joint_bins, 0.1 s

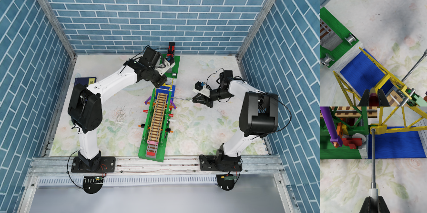R joints -5 96 58 -44 -50 -80, 313 -198 107, 14 76 -63, 98 -19 -2, 11. L joints -37 110 94 -36 12 14, 384 -32 188, 37 -54 -76, -83 -56 0, 12. Camera -171 13 890, 49 -3 -87, -1 -100 2

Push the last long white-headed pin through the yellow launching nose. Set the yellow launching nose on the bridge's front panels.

129 128 128 129 128 129 0 128 128 128 128 128 128 0
